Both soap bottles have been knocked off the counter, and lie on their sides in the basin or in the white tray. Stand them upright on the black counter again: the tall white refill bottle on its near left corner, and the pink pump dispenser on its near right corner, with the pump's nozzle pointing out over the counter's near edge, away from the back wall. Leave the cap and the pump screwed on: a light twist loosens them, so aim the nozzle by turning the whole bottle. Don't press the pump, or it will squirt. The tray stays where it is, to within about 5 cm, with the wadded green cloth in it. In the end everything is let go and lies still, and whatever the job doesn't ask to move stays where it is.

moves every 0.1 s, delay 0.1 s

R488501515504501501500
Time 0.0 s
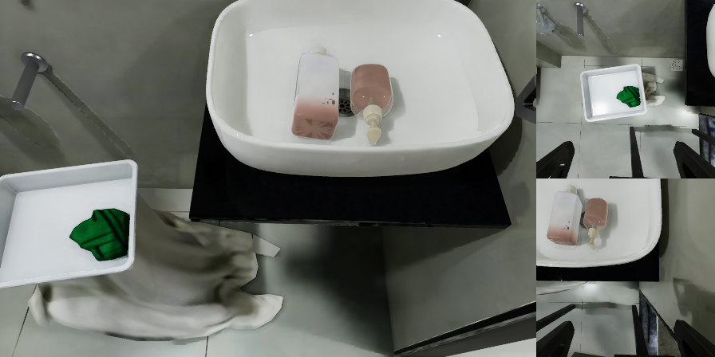C560 R564563302501587549600500498092 L411562306498587549600501502092

R477502530508502503500
R461515542507503503500
R454527547505505502500
R450535548503507501500
R450536548504508500500
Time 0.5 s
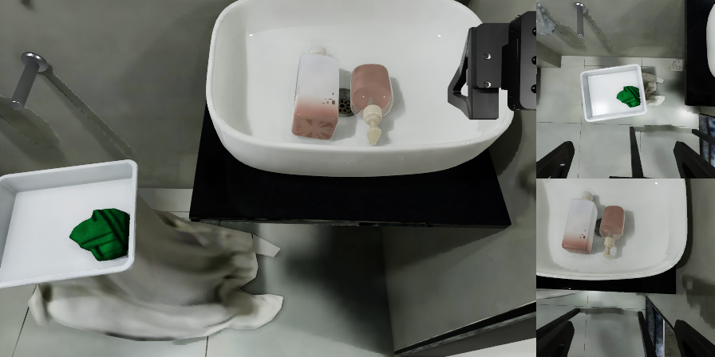C560 R548572313498587549600502501092 L411562306498587549600501502092

R451534549507510501500
R451534548508510501500
R451535548509510502500
R451535547510510502500
R455531544511510503500
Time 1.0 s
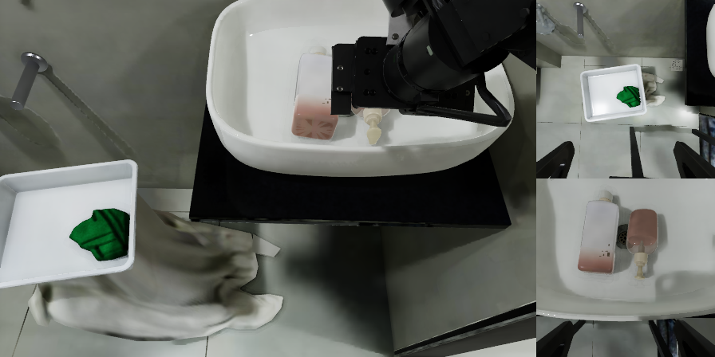C560 R528590329501587550600501496092 L411562306498587549600501502092

R457524542512509503500
R470518537510507503500
R480516532508506501500
R494515522504505499500
R502514516502505497500
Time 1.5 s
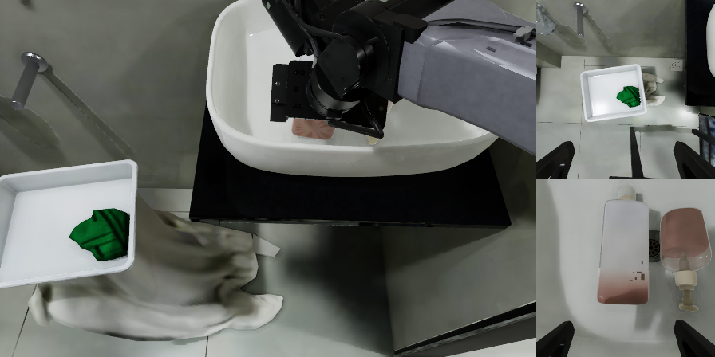C560 R516605338503585552600501492092 L411562306498587549600501502092

R504506512502504498500
R503499510503504499500
R503496509504504499500
R503496509504504499500
R503496509504504499500
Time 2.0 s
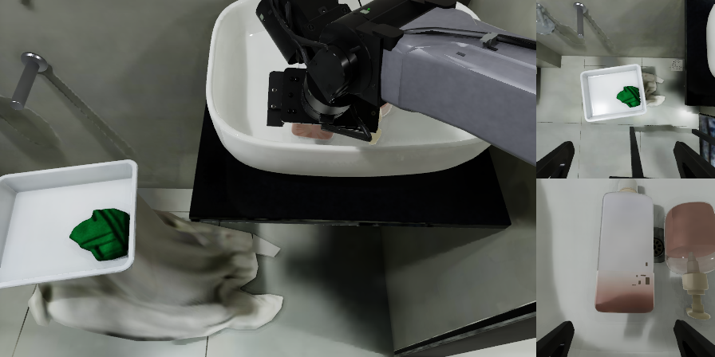C560 R516607339504586552600500491092 L411562306498587549600501502092

R503496508503504499500
R502496507503503499500
R502497505
R502499503
R501500502
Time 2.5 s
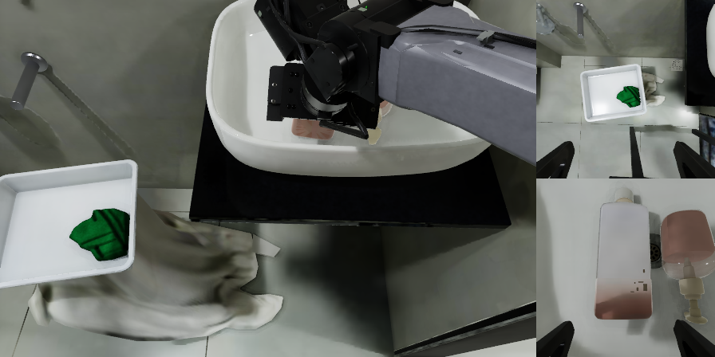C560 R517606341507584554599500488092 L411562306498587549600501502092

hold
hold
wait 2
R498504508501500502500
R496509516503500503500
R496517520502500503500
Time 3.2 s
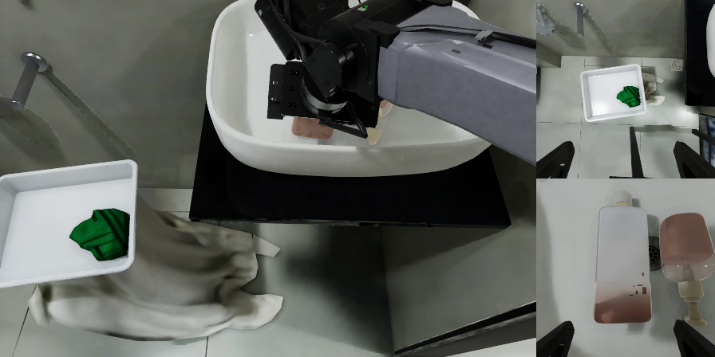C560 R517607343507583555599501487092 L411562306498587549600501502092

R497522519
R497517512
R496514509500498502500
R495513507499497502500
R496514505498496501500
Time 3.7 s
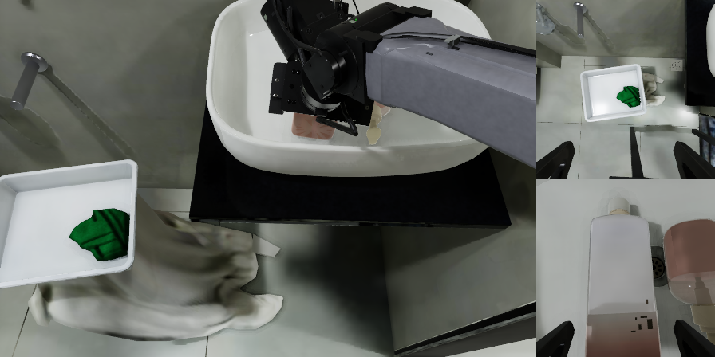C560 R517613349507582557599503484092 L411562306498587549600501502092

R497516504497496500500
R497513502498496500500
R496511502498496500500
R496510501498495501500
R497512500497495500500
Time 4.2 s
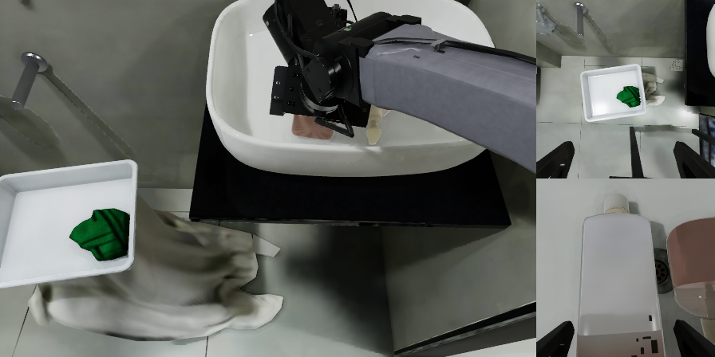C560 R518617351508582556599502483092 L411562306498587549600501502092

R497512499496495500500
R497513497496496499500
R496511497496495499500
R496506497497495500500
R496503497498495500500
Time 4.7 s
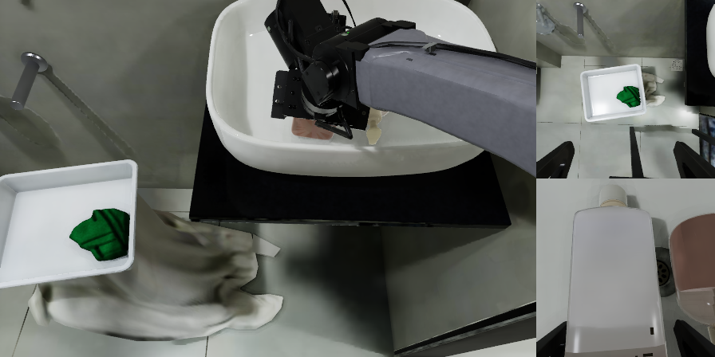C560 R518620352508583555599501483092 L411562306498587549600501502092

R496502497498496500500
R496502497498496500500
R496502497498496501500
R496502497498496501500
R497502497499497500500
